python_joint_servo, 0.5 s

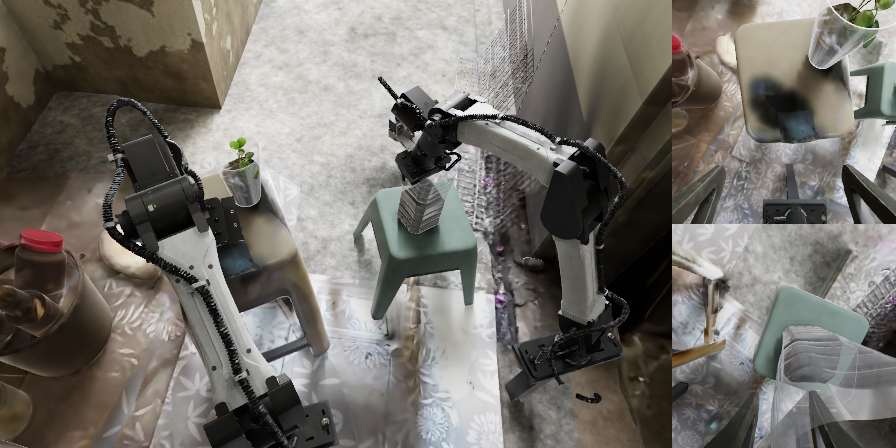R joints 26 120 110 -66 3 10, 420 -105 460, 24 5 -97, 27 -96 1, 41. L joints 12 77 99 -84 6 11, 274 341 642, 48 -1 -88, 0 -100 1, 94. Camera -163 238 1264, 53 -15 -84, -27 -96 0
right.servo_j([0.460, 2.095, 1.917, -1.146, 0.059, 0.177])
right.gripper.move(0.041)
left.servo_j([0.218, 1.341, 1.723, -1.469, 0.109, 0.183])
left.gripper.move(0.094)

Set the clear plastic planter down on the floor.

right.servo_j([0.460, 2.088, 1.902, -1.115, 0.051, 0.179])
right.gripper.move(0.040)
